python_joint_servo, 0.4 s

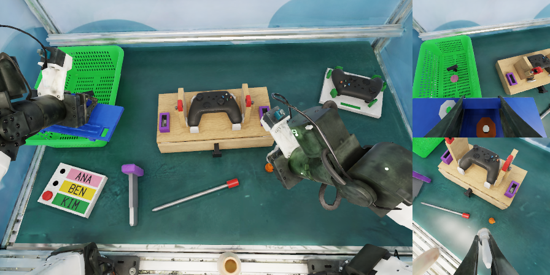R joints 40 64 55 -46 2 4, 231 -120 181, 47 33 -82, 57 -82 0, 15. L joints 9 69 65 -40 15 14, 343 317 246, 73 -14 -67, -19 -98 0, 52. Camera 2 6 708, 47 5 -88, 2 -100 -5
right.servo_j([0.699, 1.125, 0.963, -0.799, 0.042, 0.075])
right.gripper.move(0.015)
left.servo_j([0.155, 1.198, 1.130, -0.705, 0.257, 0.239])
left.gripper.move(0.052)

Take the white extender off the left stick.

right.servo_j([0.702, 0.992, 0.726, -0.713, 0.038, 0.065])
right.gripper.move(0.011)
left.gripper.move(0.046)
